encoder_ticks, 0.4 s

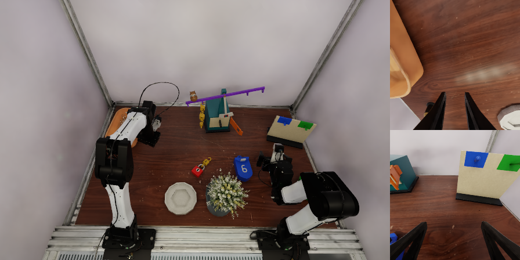R joints 3 91 10 64 11 0, 355 -321 77, 94 -15 -29, -14 -99 7, 92. L joints -6 113 93 -63 -4 14, 398 270 88, 12 5 -99, -34 -94 -9, 33. Camera -147 63 894, 62 -1 -79, 0 -100 2
2080,3081,2165,2773,2174,2043,92,1980,3336,3105,1330,2007,2211,33

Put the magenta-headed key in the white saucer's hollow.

2080,3081,2165,2773,2174,2043,92,2085,3329,3117,1385,2058,2253,32
